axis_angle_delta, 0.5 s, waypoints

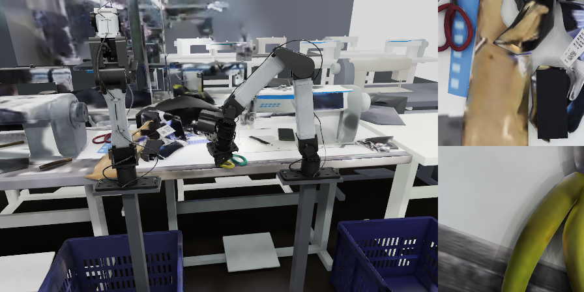R 112 -3 15, 36 13 -92, 38 -93 1, 14. L 270 346 303, 46 -3 -89, -2 -100 3, 92. Camera -914 86 510, 92 -8 -38, -9 -100 -1

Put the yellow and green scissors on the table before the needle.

right position: 0.0 -0.2 -0.5; rotation: -0.64 -0.77 -0.08 1.6; gripper: 0.0
left position: -0.3 -1.1 -0.8; rotation: -0.69 0.72 0.02 1.7; gripper: 5.6
